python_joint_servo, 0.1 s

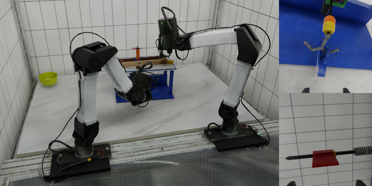R joints 46 82 66 4 60 102, 377 -124 336, 96 -24 -11, -10 5 -99, 64. L joints -58 98 36 27 -34 -44, 288 10 68, 83 -29 -48, -13 -93 33, 33. Camera -759 259 685, 85 -19 -49, -22 -98 0
right.servo_j([0.808, 1.433, 1.159, 0.069, 1.045, 1.772])
right.gripper.move(0.064)
left.servo_j([-1.013, 1.713, 0.634, 0.471, -0.594, -0.760])
left.gripper.move(0.033)

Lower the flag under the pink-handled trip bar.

left.servo_j([-1.021, 1.683, 0.626, 0.450, -0.609, -0.781])
left.gripper.move(0.034)
